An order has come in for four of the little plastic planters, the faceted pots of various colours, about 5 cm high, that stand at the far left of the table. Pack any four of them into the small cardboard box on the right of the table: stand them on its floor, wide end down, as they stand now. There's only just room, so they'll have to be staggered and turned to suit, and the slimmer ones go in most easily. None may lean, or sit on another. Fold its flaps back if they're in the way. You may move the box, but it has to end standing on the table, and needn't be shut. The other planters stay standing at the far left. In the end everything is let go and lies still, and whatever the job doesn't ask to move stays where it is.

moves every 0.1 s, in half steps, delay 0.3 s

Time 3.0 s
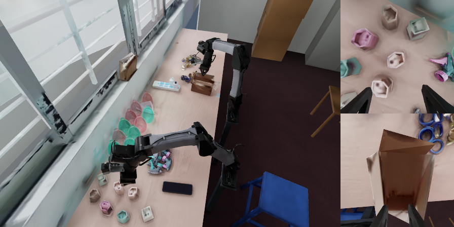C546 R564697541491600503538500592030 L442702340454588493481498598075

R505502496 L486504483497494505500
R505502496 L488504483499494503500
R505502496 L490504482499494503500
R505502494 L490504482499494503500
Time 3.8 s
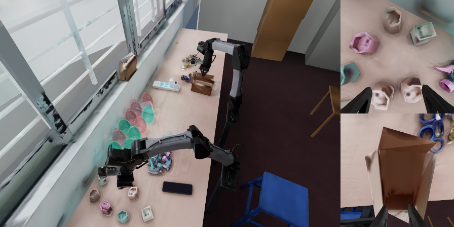C546 R564698540493600503537500593030 L440706338454588491478498598075

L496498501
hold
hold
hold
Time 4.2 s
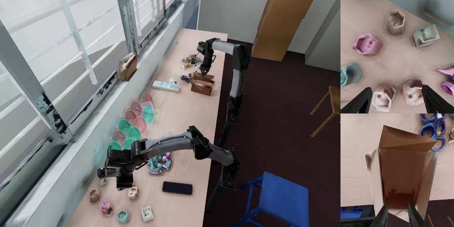C546 R565698540493600502537500593030 L439705337453588490477499597075

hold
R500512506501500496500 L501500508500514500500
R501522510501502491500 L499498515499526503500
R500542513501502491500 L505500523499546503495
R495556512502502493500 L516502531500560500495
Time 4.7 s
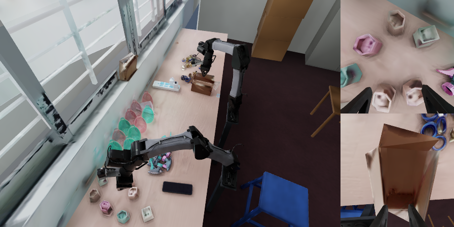C546 R565698540494600502537501593030 L439705337453587490477499597075

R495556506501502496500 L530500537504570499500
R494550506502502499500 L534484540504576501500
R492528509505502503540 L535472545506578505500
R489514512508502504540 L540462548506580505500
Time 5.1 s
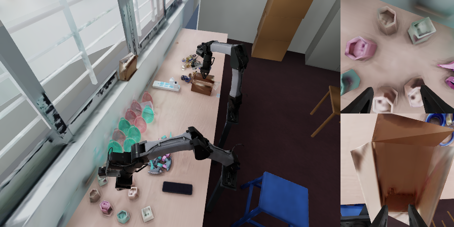C546 R567705539500600498537502593030 L439709338453588496494501600070

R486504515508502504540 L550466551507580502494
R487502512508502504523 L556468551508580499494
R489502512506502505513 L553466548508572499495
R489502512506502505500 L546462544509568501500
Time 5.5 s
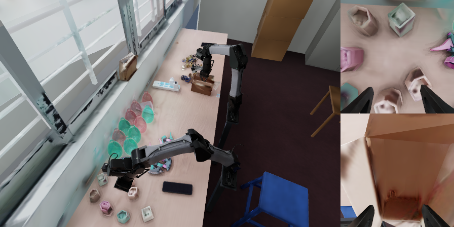C546 R568709539502600496537503593074 L441711340455588511526501597069

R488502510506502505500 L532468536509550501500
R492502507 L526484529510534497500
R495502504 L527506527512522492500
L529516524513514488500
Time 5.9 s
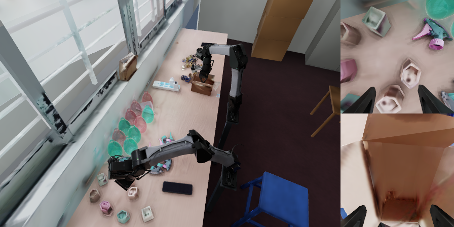C546 R567709540501600498538502593092 L445707343458588523553503584064

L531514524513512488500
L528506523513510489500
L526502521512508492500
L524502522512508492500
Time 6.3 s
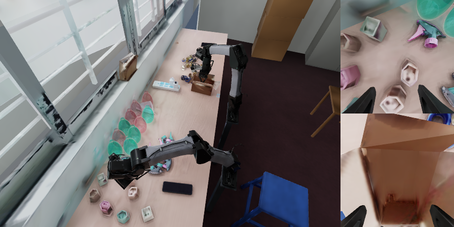C546 R566710541500600499538501592092 L445706344459587526560505580064

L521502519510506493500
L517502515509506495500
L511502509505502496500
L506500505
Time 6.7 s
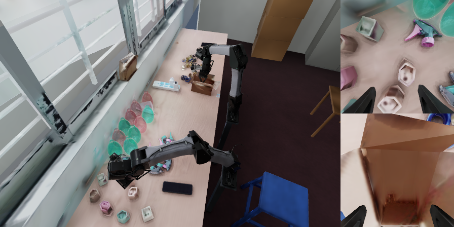C546 R566710541500600499539501592092 L446706345460587529562502579064

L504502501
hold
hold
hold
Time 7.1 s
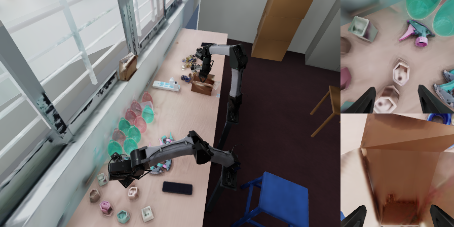C546 R566710540500600499538501592092 L447706346462587532563499577064

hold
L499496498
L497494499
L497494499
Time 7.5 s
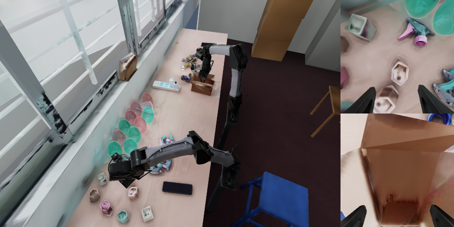C546 R566710540500600499538501592092 L448707346463587533563498577064

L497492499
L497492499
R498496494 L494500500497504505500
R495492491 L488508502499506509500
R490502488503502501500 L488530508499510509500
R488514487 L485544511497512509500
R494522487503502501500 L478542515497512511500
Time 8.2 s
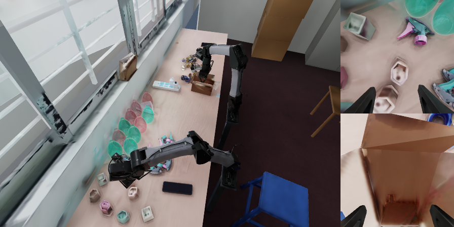C546 R566710540500600499538501592092 L448708347464587533563497577064

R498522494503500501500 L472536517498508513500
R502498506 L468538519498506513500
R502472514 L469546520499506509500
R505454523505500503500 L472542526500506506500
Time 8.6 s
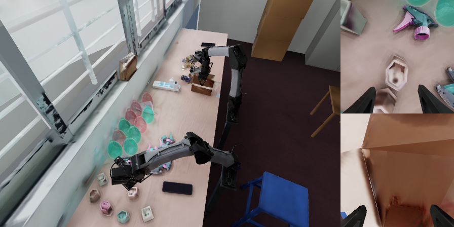C546 R565714536502600497538502593092 L450716347467588534565496576064

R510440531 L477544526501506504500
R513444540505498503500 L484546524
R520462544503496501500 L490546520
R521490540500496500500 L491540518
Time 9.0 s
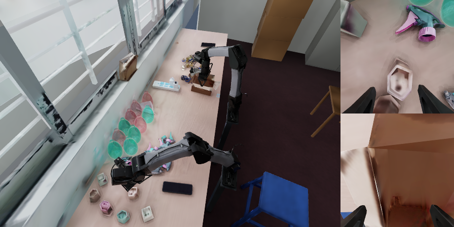C546 R565713537501600498538502593092 L448719347464587533566499575064

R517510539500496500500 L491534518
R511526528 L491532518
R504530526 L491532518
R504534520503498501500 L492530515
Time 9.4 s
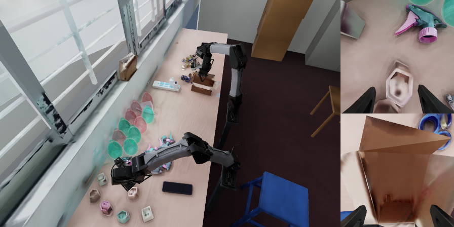C546 R567708543499600500539500592092 L447721348464587533566499575064

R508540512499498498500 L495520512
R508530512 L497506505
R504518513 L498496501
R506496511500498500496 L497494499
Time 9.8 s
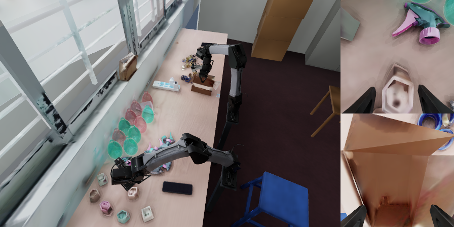C546 R568712544500600499539501592092 L446725350465587534567498574064

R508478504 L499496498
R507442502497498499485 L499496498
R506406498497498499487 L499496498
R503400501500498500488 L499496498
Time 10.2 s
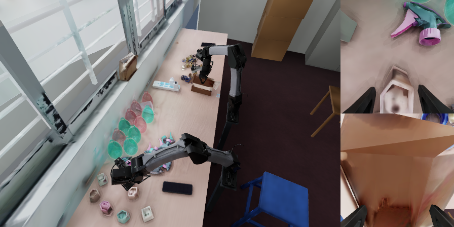C546 R568714544500600499539501592089 L446726350465587535568498574064

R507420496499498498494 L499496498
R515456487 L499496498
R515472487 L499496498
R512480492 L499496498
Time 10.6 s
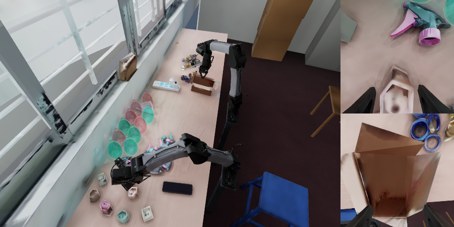C546 R567703546499600501539499592072 L446726350465587535568498574064

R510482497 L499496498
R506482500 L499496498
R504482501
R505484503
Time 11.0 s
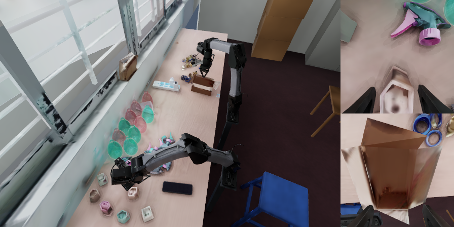C546 R568701545500600499539501592071 L446726350465587535568498574064

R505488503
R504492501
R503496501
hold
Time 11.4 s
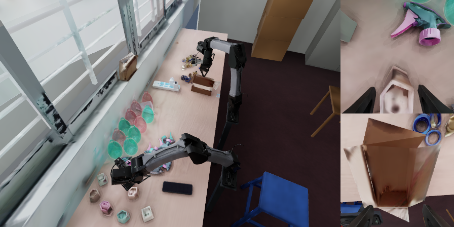C546 R568699545500600499539501592071 L446726350465587535568498574064

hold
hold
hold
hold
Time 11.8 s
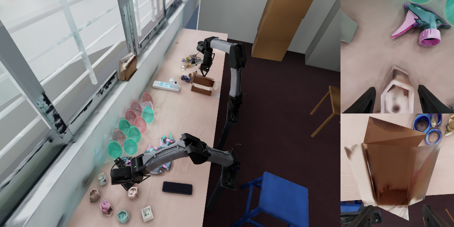C546 R568699544501600498538501593071 L446725350465587535568498574064

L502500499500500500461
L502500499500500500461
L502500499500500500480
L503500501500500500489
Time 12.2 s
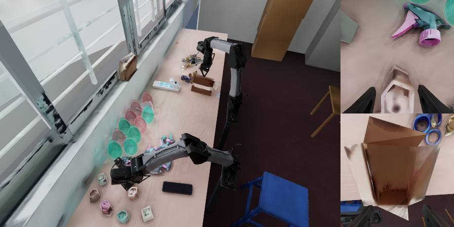C546 R568699545501600499538501593071 L446725350465587535568498574055

L503500501500500500489
L503500501499500498489
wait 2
L510490499501500496490
L519482500501500491490
L525452500501500489490
L530422501501502489490
L522394497501502496490
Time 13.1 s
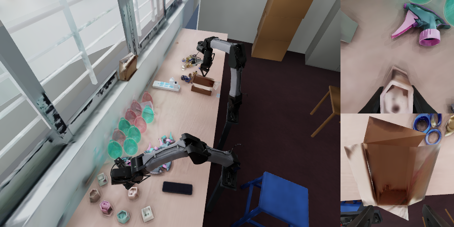C546 R568699545501600499538501593071 L446725351466587535568497574037

L519382494
L518382498498502507490
L518392503495504512490
L551446528498508507490
